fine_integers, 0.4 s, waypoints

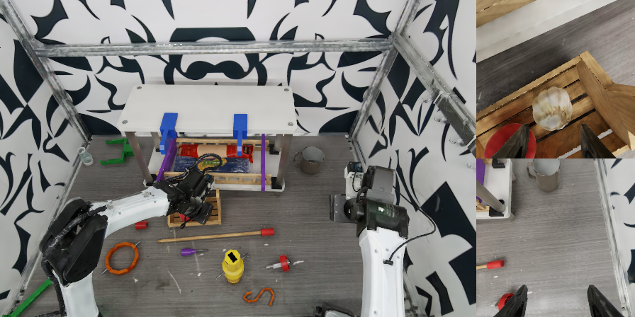R 269 -365 224, 58 -6 -81, -9 -100 1, 62. L 354 41 49, 36 -18 -91, -45 -89 0, 52. Camera -110 -83 889, 63 0 -77, -1 -100 -1
26916,-36486,22356,29522,-1251,9505,6176,35418,4055,4896,29012,-6900,6151,5220

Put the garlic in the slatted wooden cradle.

27092,-34947,21377,29678,503,8967,6218,35126,4179,7610,28948,-6845,6291,5238
